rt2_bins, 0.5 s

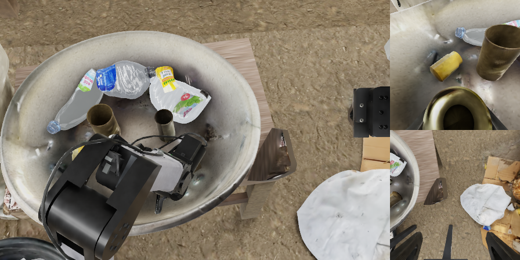R 281 -252 369, 47 -1 -88, 0 -100 1, 82. L 311 218 81, 42 77 -47, 86 -50 -5, 56. Camera -2 20 863, 46 3 -89, 2 -100 -2

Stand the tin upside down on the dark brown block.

0 140 170 111 150 105 168 30 128 124 148 80 135 131 212
